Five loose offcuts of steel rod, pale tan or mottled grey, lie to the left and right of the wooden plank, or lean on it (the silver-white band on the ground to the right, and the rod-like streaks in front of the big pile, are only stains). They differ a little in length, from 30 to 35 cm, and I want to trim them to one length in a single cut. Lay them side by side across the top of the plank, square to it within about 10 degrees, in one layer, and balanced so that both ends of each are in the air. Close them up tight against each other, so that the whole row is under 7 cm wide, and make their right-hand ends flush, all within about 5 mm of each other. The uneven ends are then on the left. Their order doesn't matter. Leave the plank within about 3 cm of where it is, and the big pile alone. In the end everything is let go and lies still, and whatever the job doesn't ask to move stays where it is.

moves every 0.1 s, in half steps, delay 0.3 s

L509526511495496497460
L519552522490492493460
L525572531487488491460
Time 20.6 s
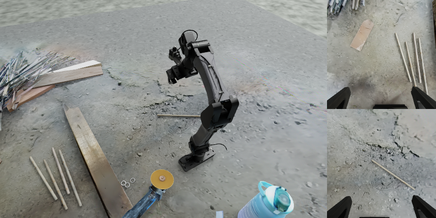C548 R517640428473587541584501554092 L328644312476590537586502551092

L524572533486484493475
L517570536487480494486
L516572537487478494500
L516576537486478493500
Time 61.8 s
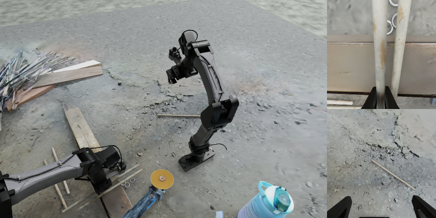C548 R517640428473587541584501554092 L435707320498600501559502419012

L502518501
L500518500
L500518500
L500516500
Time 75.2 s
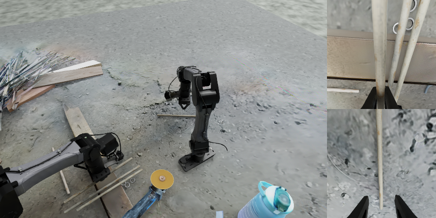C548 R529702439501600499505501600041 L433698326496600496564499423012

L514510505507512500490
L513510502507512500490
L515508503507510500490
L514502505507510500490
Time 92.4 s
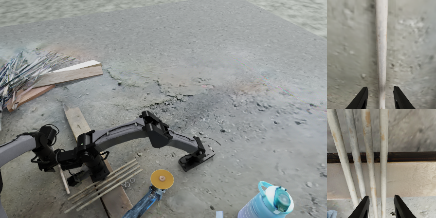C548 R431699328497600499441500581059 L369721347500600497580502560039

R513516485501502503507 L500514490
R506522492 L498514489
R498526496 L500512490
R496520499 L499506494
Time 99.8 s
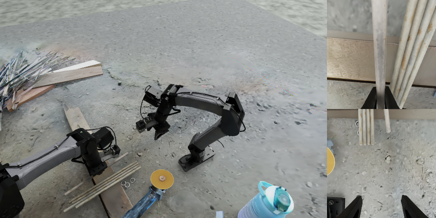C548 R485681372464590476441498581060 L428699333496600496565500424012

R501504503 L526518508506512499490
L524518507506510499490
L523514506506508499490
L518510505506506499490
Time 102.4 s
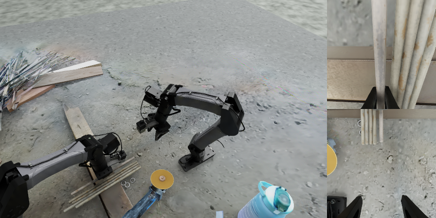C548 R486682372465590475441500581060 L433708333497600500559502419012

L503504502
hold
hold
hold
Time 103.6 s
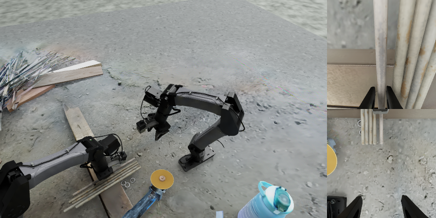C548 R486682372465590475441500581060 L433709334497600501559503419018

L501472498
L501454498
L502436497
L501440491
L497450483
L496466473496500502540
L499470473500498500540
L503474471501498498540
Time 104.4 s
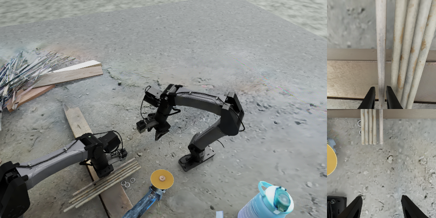C548 R486682372465590475441500581060 L434704334497600501559503419018

L503478468501498498535
L500486471501498498524
L500492476502498497507
L500498486503498495500
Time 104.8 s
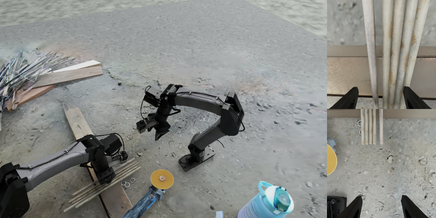C548 R486682372465590475441500581060 L435704330495600499558502419085

L502500497506498495500
L505492503507498493500
L507492505507498493500
L505494503507498493500
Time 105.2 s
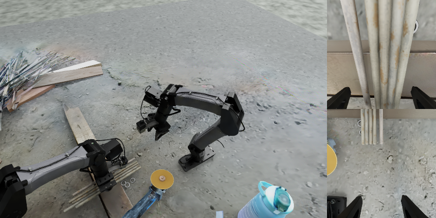C548 R486682372465590475441500581060 L434707326493600497558502419091

L503496502506498495500
L502496504506498495500
L504496505506498495500
L504496505505498493500
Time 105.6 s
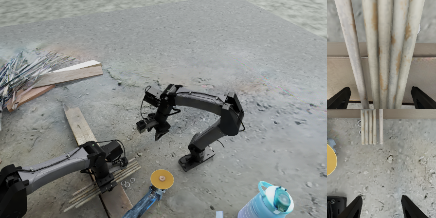C548 R486682372465590475441500581060 L434709326494600498558502419091

L504498505503498495500
L502498504503498495500
L502498504
hold
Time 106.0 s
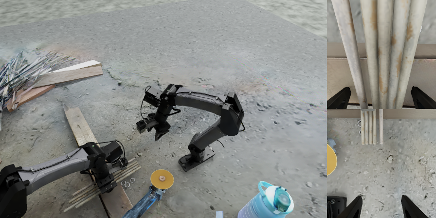C548 R486682372465590475441500581060 L434710326494600499558502419091

hold
hold
hold
hold
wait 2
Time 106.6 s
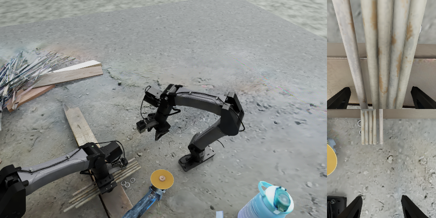C548 R486682372465590475441500581060 L434710326495600499559502419091

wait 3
L504498501
L503498499
L503496499
L502496501501500498463
L502498501501500498463
L500496500502502501482
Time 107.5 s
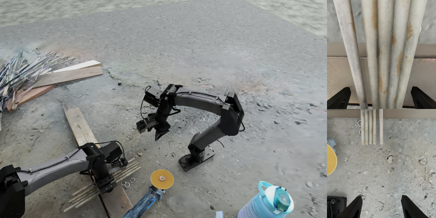C548 R486682372465590475441500581060 L434710326495600500559502419091

L497498501
L497498501
L496498502
L496498502501502503506
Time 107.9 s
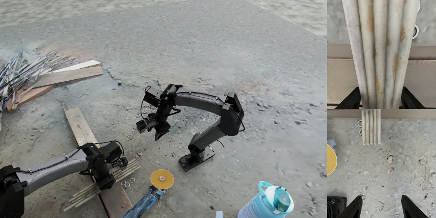C548 R486682372465590475441500581060 L435710326497600500559501420059

L497498501
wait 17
L499498502500500500514
L499498502500500500514
L498500499498498499508
L496508488494498501500
L497510486493498500500
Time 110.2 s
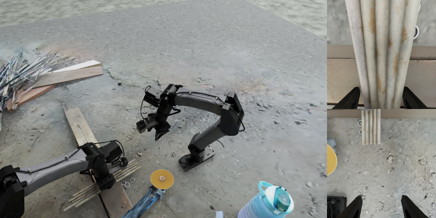C548 R486682372465590475441500581060 L436708328497600503558504419071

L497510486493498500500
L496494488493496500500
L496480488494498501500
L491454484
L488428485498498496500
L470426477504498491500
L452428465506498487500
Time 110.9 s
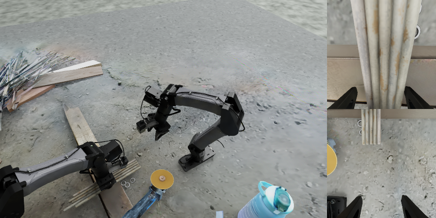C548 R486682372465590475441500581060 L435707327495600501558504419072

L433440457507498486500
L427458458506500485500
L432472458506500485500
L438474463508502481500
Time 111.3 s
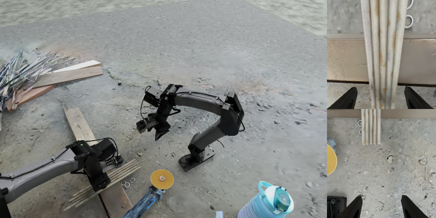C548 R486682372465590475441500581060 L428697323498600505559505419072

L445472467510502478500
L446470468513502477500
L446472468513504477500
L448474467512504479500
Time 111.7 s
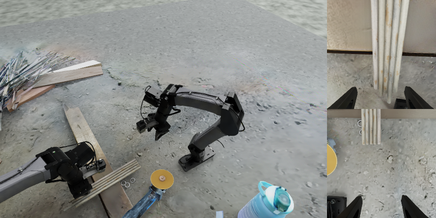C548 R486682372465590475441500581060 L415693315502600506560504420072

L446474466510506478500
L445476463509506480500
L443476459509506480500
L443478452507508483500
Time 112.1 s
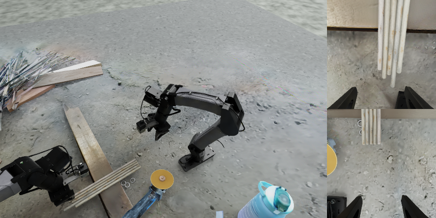C548 R486682372465590475441500581060 L403689310510599513561505421072

L443480449505510482500
L444482447504512483500
L450486449502512482500
L462488452501514484500
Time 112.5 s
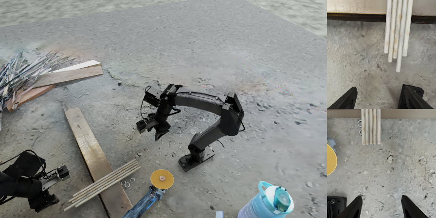C548 R486682372465590475441500581060 L392684305516596521563506423072

L475490459501516484500
L494494469502516487500
L499494473502516487500
L500494478505514486500
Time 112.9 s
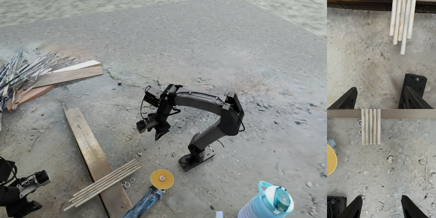C548 R486682372465590475441500581061 L380681299520595523564505424072

L495492479505510486500
L500492483506510487500
L504490483505510489500
L505490486505508489500
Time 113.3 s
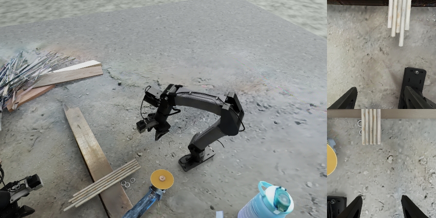C548 R486682372465590475441500581061 L377681296523595523563504422072

L503488488505508489500
L502488489506506487500
L509488494508506488500
L513488499507506490500
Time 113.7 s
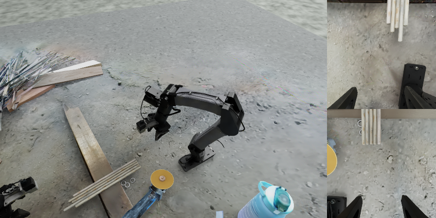C548 R486682372465590475441500581061 L375681294524594523562503421072

L516488501507506490500
L516488501506504492500
L515488503506504492500
L513488502506502492500
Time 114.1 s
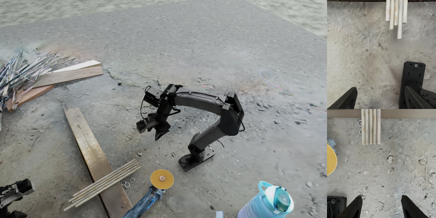C548 R486682372465590475441500581061 L374681293526594523560503420072

L512490503505502493500
L508490503505500496500
L503494502
L502496501
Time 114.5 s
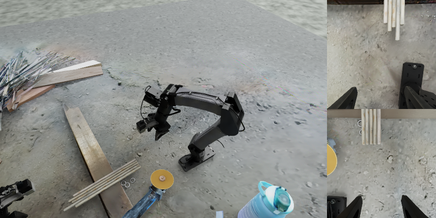C548 R486682372465590475441500581061 L375680293529593523559502420072

hold
hold
hold
hold
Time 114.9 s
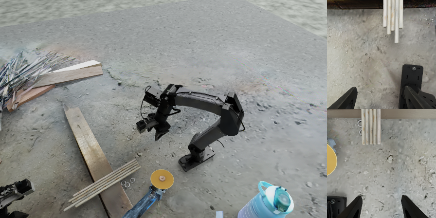C548 R486682372465590475441500581061 L376679293530592525559503419072

hold
hold
hold
hold
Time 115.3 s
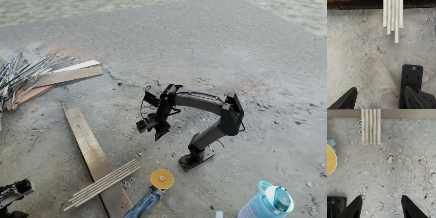C548 R486682372465590475441500581061 L376679293530592525559503419072

hold
hold
hold
hold
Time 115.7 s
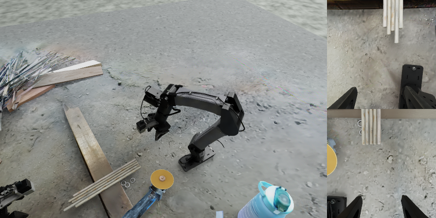C548 R486682372465590475441500581061 L376679293530592525559503419072

hold
hold
hold
hold
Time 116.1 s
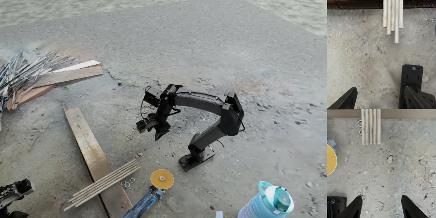C548 R486682372465590475441500581061 L376679293530592525559503420072

done
